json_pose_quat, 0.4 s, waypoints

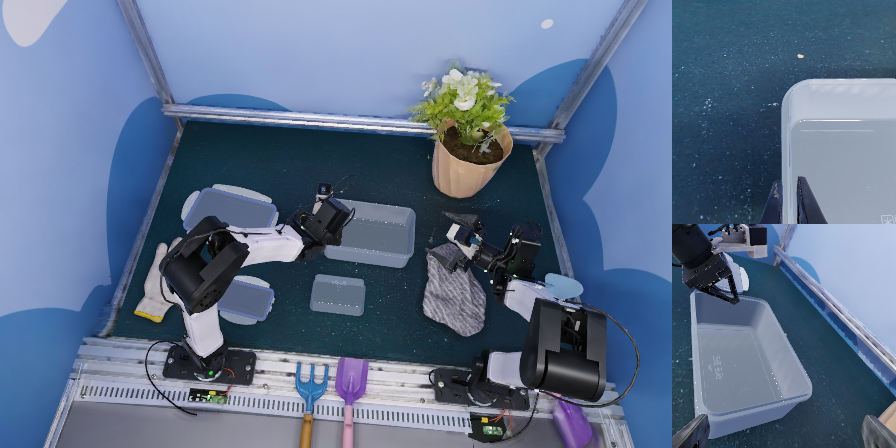R 310 -200 159, 55 81 -21, 80 -45 41, 89. L 369 75 76, 72 -6 -69, -6 -100 2, 6. Camera -192 21 987, 52 2 -85, 8 -100 2
{"right": {"position": [0.310, -0.200, 0.159], "rotation": [0.168, -0.596, -0.499, -0.606], "gripper": 0.089}, "left": {"position": [0.369, 0.075, 0.076], "rotation": [0.022, 0.919, -0.025, 0.394], "gripper": 0.006}}

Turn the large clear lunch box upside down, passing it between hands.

{"right": {"position": [0.308, -0.186, 0.161], "rotation": [0.147, -0.539, -0.550, -0.620], "gripper": 0.091}, "left": {"position": [0.349, 0.093, 0.115], "rotation": [0.023, 0.969, -0.110, 0.220], "gripper": 0.000}}
